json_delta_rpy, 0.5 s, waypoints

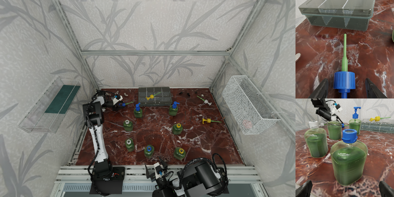R 59 33 54, 90 42 -9, 42 -91 -1, 92. L 519 289 31, 32 -81 -49, -94 -33 -7, 51. Camera -115 56 886, 64 1 -77, 1 -100 -1

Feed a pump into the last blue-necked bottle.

{"right": {"position": {"x": 0.0, "y": 0.0, "z": 0.1}}, "left": {"position": {"x": 6.6, "y": -4.4, "z": -12.9}, "rotation": {"roll": 0.5, "pitch": 0.5, "yaw": -0.4}, "grip": 0.54}}
